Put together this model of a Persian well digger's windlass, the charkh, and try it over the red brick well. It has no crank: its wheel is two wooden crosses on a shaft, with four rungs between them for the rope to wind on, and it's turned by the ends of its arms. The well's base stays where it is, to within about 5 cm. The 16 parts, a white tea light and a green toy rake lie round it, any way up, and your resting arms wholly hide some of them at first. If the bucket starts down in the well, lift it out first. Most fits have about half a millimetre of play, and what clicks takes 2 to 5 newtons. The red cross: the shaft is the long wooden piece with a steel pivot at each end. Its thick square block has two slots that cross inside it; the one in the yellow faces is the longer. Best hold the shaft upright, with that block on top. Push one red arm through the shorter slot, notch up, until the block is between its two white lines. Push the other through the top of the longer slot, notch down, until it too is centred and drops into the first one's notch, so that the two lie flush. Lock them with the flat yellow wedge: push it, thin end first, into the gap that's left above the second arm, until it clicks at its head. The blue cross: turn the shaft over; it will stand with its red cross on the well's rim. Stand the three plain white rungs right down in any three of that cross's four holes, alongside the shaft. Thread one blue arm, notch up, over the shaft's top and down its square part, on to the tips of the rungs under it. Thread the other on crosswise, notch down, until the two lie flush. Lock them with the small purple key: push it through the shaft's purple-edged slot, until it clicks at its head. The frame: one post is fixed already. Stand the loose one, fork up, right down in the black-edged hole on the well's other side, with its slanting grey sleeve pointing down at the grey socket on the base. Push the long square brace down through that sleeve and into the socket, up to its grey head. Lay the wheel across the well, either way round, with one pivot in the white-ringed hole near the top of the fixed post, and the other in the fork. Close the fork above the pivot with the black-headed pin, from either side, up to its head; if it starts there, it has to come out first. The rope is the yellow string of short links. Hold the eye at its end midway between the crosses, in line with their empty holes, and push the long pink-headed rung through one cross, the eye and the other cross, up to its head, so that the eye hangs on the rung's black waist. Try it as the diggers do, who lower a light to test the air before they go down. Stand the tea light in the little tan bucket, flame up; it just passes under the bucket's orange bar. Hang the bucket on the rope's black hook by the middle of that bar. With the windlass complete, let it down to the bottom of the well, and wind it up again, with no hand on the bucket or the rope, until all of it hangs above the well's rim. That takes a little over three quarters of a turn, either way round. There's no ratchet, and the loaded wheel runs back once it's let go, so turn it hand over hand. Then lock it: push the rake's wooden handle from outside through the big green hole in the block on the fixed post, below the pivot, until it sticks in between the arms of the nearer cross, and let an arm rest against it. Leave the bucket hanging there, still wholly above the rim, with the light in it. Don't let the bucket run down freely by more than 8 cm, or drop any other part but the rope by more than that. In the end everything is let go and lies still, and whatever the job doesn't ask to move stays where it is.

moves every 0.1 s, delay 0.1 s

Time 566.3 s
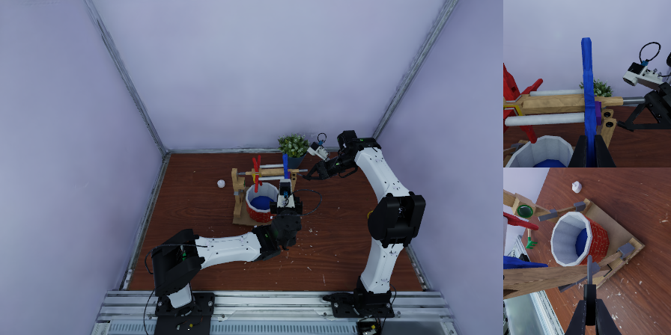C551 R552673376427568507561560553012 L528653355511500599599487489010

L499498500
L499498500
L499497500
L499497500
L499498500
L499498500
L499498500
L499501500500500501491
L499504500500501503491
L499504500500501503491
L498504499500501504491
L498503499500501503491
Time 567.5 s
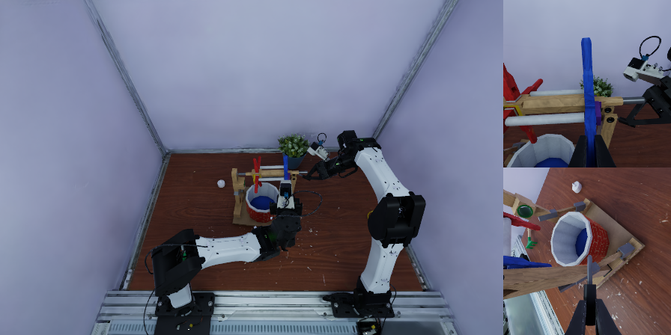C551 R552673376427568507561560553012 L528655355512501599599490488010

L497503500500500503491
L497502500500500503491
L497499500
L496499500
L495498500
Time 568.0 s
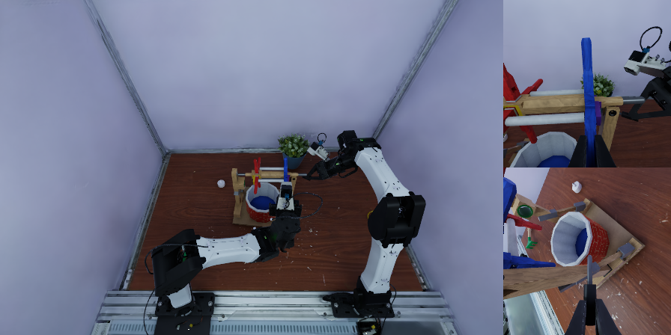C551 R552673376427568507561560553012 L527657354512502599599494488010

L494497500
L495494500
L495492500
L495491500
L495491501
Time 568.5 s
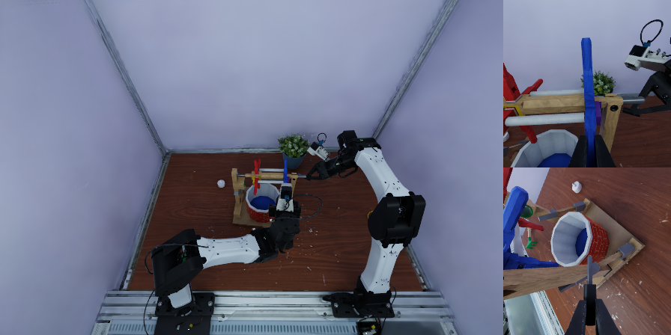C551 R552673376427568507561560553012 L527659354513503599599496487010

L495491501
L496492501
L497495501
L499498501
hold
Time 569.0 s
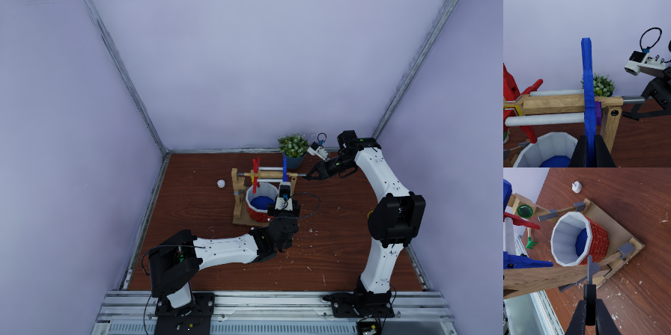C551 R552673376427568507561560553012 L526657354513502599599495487010

hold
L502499501
L504499502500499500491
L503498503
L502498503
L500498503
L500498503
L499498503
L498498503
L498498502
L498498502
L498498502
L498498502
L498498502
L498498502
L498498502
hold
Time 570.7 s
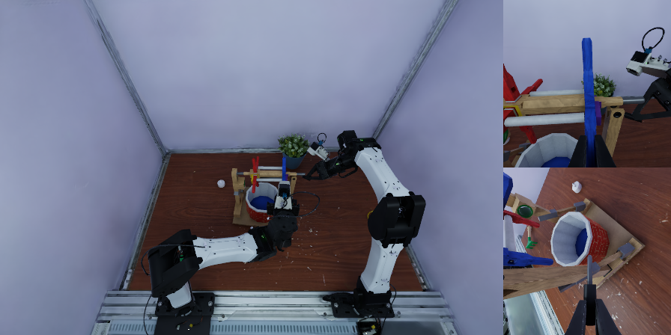C551 R552673376427568507561560553012 L526657355513502599599495487010

hold
hold
L499498500
L500498500
L500498500
L500498500
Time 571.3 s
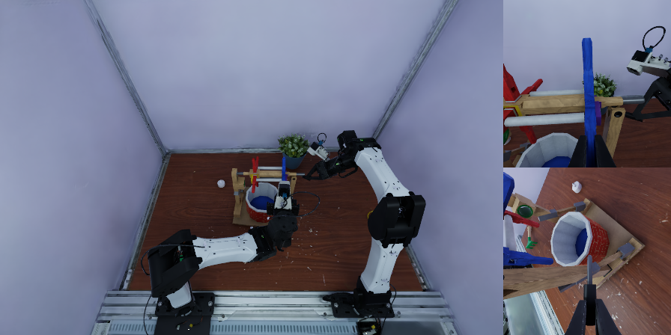C551 R552673376427568507561560553012 L525657355512503599599496488010

L501498499
L502498498
L502499498
L502499498
L502499499
L502499499
L501503499501501502491
L500506499502501505491
L499507500502501505491
L500511499501501507491
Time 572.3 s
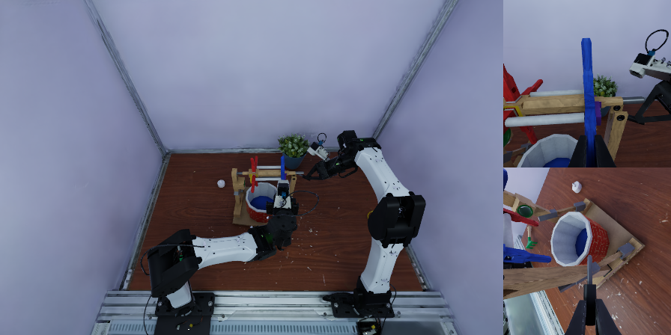C551 R552673376427568507561560553012 L525656355512502599599494489010

L500514499501501509491
L501517499500501510491
L501518499500501510491
L501517499500501509491
L501516500500501509491
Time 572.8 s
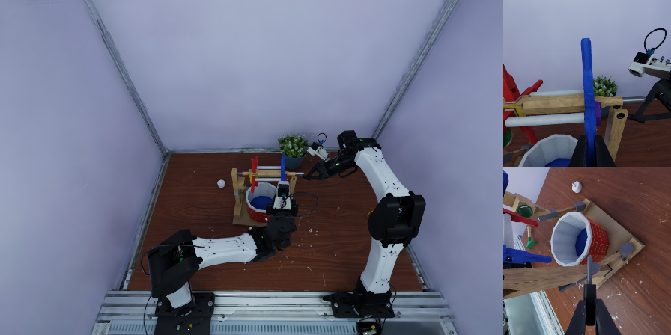C551 R552673376427568507561560553012 L525656355512501599599496488010

L501516500500500508491
L501515500500500508491
L501515500500500508491
L501514500500500507491
L501511500500500505491
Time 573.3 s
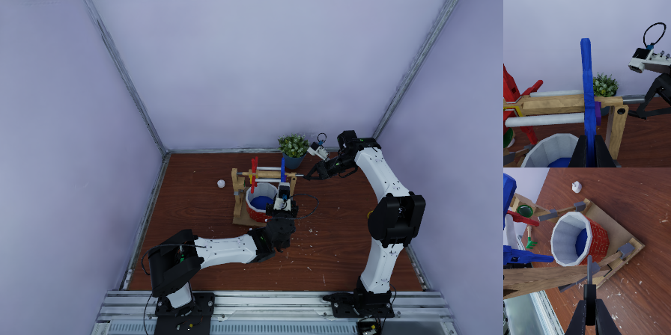C551 R552673376427568507561560553012 L525658355513501599599500487010

L501506500
L500503501
hold
hold
hold
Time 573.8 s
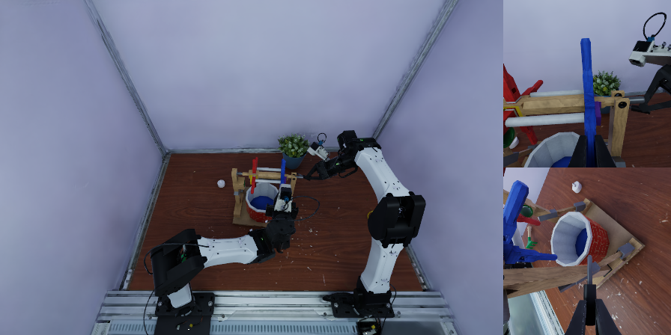C551 R552673376427568507561560553012 L525660355512501599599504488010

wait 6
L496501500500500500508
L492501501
L489500501500499501500
L485500502
L482500502499498502500
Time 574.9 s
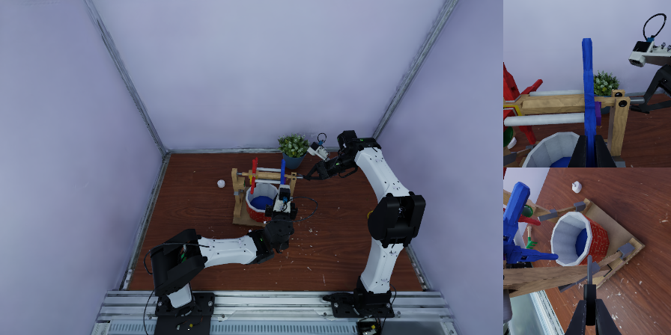C551 R552673376427568507561560553012 L524661355513500599599503487010

L481500503499497503500
L484500503499497503500
L482501503499495503500
L480502504499495504500
L480502504499494504500
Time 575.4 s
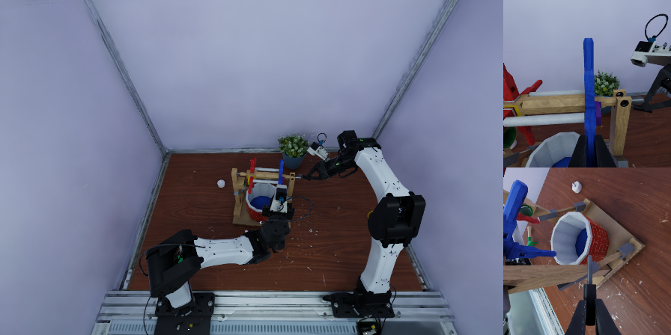C551 R552673376427568507561560553011 L522661355515500599599502485010

L484502503499496504500
L489502502499497504500
L490502502498497504500
L489502502498497504500
L489502502498497504500
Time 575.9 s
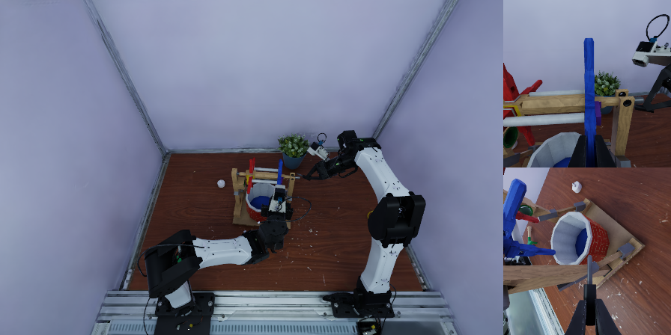C551 R552673376427568507561560553011 L522661355515500599599502485010

L489502502498497504500
L490502502498497504500
L489502502498497504500
L490502502499497504500
L492502502499497503500
L495502502499497503500
hold
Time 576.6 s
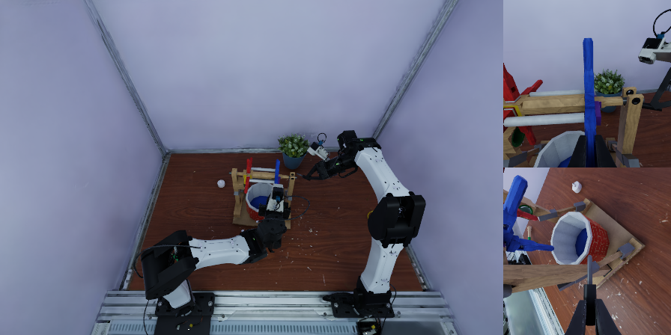C551 R552673376427568507561560553011 L519661355513502599599505486010

hold
hold
L499500500500499501514
L499501500500499501514
L501499500500500500509
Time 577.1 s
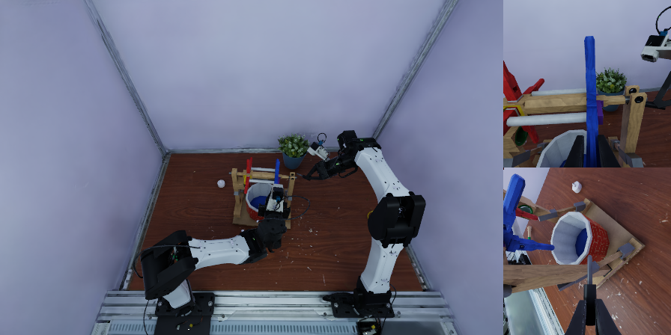C551 R552673376427568507561560553011 L518661356511503599599507489019

L505498499501502498500
L505497499501502497500
L505497499501502497500
L505497499501502497500
L505497499501502497500
L505497499501502498500
L505498499
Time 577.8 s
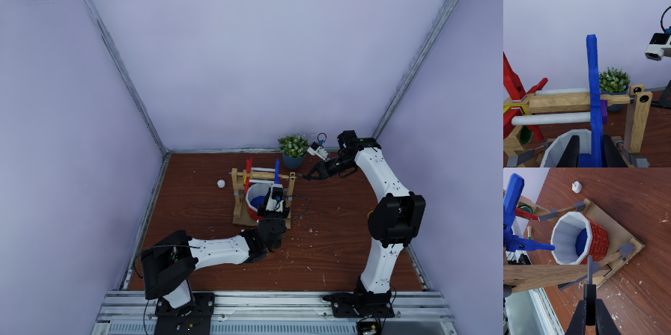C551 R552673376427568507561560553011 L518661356510502599599507490024

L504499499
L503500500
L502501500
L502502500
L501502500
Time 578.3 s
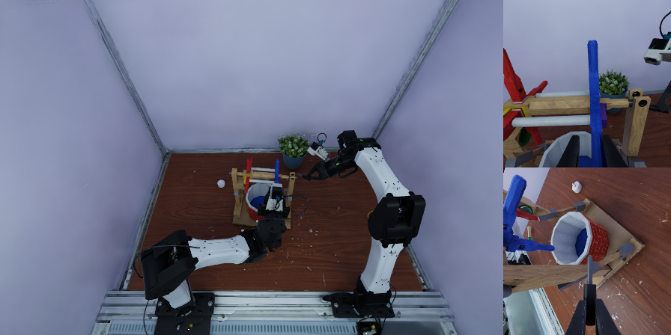C551 R552673376427568507561560553011 L518660356510501599599505490024

L501503500
L501503500
L501503500
L500502500
L500502500
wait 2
R500488499501502499490 L501501491
R501475497501504498490 L502501481
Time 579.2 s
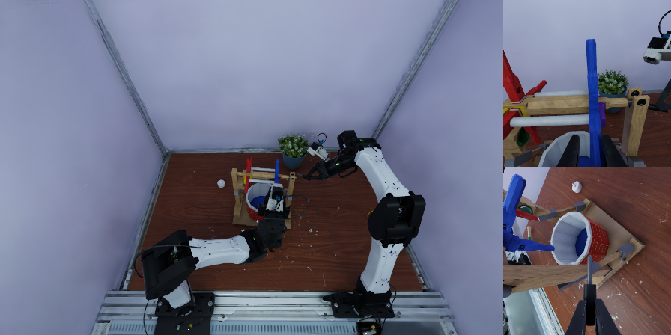C551 R552673376427568507561560552011 L518661356511501599599506489024

R501461493503508495490 L501500475
R500452488504512493490 L496500474500499500500
R500453484504513492490 L490500478
R495448479506517491490 L489486477498501496526
R491448476507521490490 L490473477496504492526
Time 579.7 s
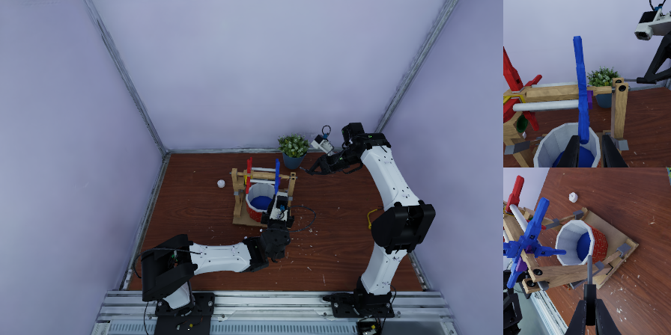C551 R552661374432572517570555547011 L521661347514502599599507486030

R485453472508525491490 L488463483493507489514
R482458471509527492490 L490460489490509488500
R480472474509528495490 L492467496487511490500
R480481480509528498490 L492478499485513493500
R485489489508526499490 L490491502485511497500
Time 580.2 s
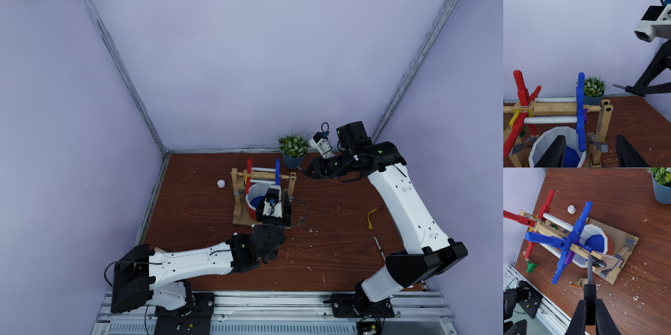C551 R542645358446576537584544534011 L519644342525506597596489476050

R485493492510526502490 L490499503484511498500
R484498491511526504490 L492502502483511498500
R483500488511525505490 L491501502483511497500
R485501490513526507490 L490501502481512495500
R489506493514527508490 L490502502479513494500
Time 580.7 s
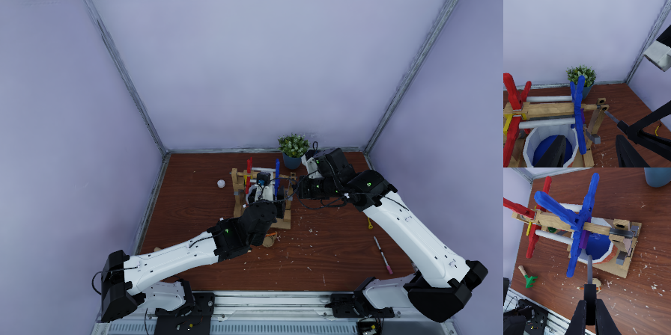C551 R533650346457575549590541516011 L517641345537522590592480467050

R495504500512523508490 L492503499483510495500
R501504508513524509490 L494506499482511494500
R504503513513524511490 L496509499481512493500
R506502512512521510490 L495505500484510494500
R505495517511516509490 L498504502484511492500
